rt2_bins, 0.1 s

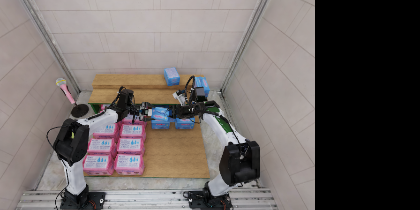R 358 -121 224, 24 81 -54, -40 59 70, 71. L 378 -54 203, -4 -97 -23, 78 -17 60, 57. Camera -105 -59 860, 64 0 -77, -1 -100 -1

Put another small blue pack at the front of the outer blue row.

0 128 128 128 128 128 128 155 128 128 128 128 128 128 211
